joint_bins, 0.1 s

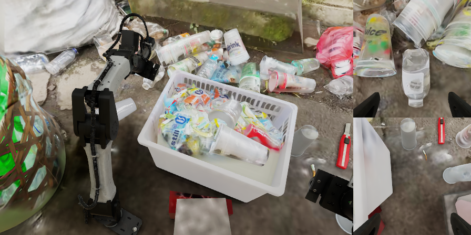R joints -13 77 98 -83 -6 -12, 277 -277 302, 47 -1 -88, 0 -100 1, 94. L joints 20 126 107 -36 9 19, 541 401 119, 60 5 -80, -1 -100 -7, 93. Camera 20 -15 832, 44 24 -87, 46 -89 -1

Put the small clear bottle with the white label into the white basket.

128 128 128 128 128 128 255 128 128 129 127 129 128 255
